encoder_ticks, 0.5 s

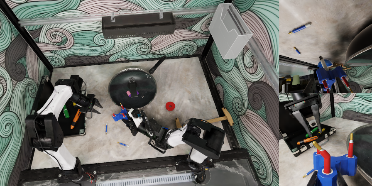R joints 57 93 22 62 4 10, 230 32 145, 60 79 -15, 77 -61 -15, 24. L joints -6 103 82 -75 37 -67, 295 174 146, -15 -59 -80, 90 -41 13, 28. Camera -116 -31 968, 52 -2 -86, -9 -100 -3
2701,3107,2297,2756,2093,2167,24,1980,3223,2982,1192,2465,1288,28

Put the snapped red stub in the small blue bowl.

2663,3162,2270,2908,1993,2018,0,1951,3183,2941,1160,2617,1189,29
